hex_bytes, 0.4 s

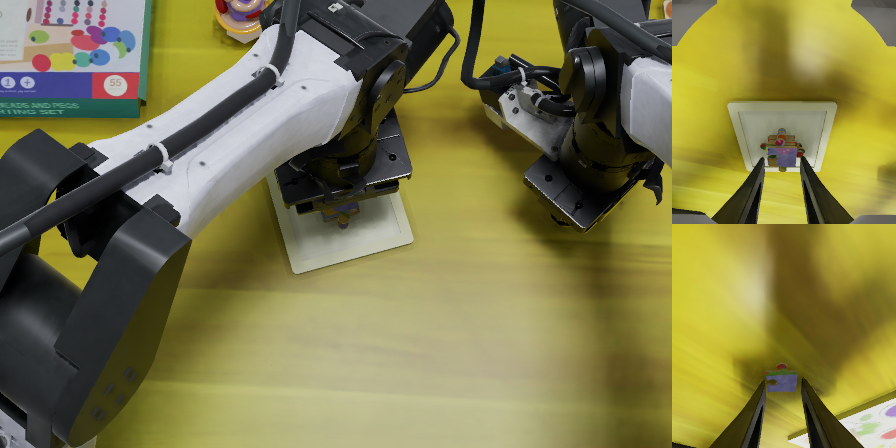R 191 839 291, 1 100 -1, 71 0 70, 34. L -11 818 291, -1 100 -1, 97 1 26, 35. Camera 853, -1 95 31, 100 2 0

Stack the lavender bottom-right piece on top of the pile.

8158137A57D383780DBFF82180E6A274A87A8037EE
